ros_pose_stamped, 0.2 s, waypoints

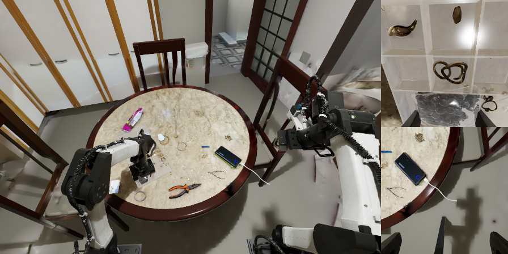R 269 -351 310, 46 2 -89, 0 -100 -2, 94. L 316 235 18, -4 8 -100, 47 -88 -9, 56. Camera -96 6 799, 69 -1 -72, -4 -100 -2
right_pose: {position: {x: 0.2686, y: -0.3513, z: 0.3097}, orientation: {x: -0.971, y: 0.001, z: -0.238, w: 0.011}}
right_gripper: {position: 0.0940}
left_pose: {position: {x: 0.3159, y: 0.2346, z: 0.0182}, orientation: {x: -0.969, y: -0.243, z: 0.012, w: 0.043}}
left_gripper: {position: 0.0561}

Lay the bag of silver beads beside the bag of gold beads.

left_pose: {position: {x: 0.3052, y: 0.2382, z: 0.0392}, orientation: {x: -0.969, y: -0.241, z: 0.028, w: 0.052}}
left_gripper: {position: 0.0526}
